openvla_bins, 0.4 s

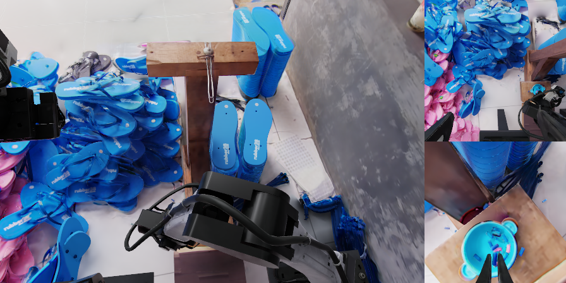R -34 217 789, 22 4 97, 86 47 -21, 5. L -287 -31 419, -9 2 100, 99 -8 9, 92. Camera 951, 5 -46 -88

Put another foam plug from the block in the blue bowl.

128 131 137 128 128 128 5 128 128 128 128 128 128 255
